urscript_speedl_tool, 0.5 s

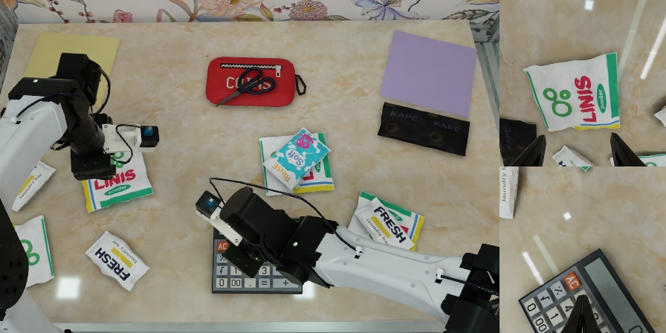R -36 794 230, -46 84 30, 54 0 84, 0. L -276 767 374, 1 100 10, 16 9 -98, 60. Camera 864, -1 91 42, 100 1 0

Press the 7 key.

speedl(in_tool([-0.062, 0.000, 0.052, 0.01, -0.24, 0.01]), a=5) # right
rq_move(255) # right
speedl(in_tool([-0.002, -0.001, -0.002, 0.00, -0.01, 0.00]), a=5) # left
rq_move(87) # left
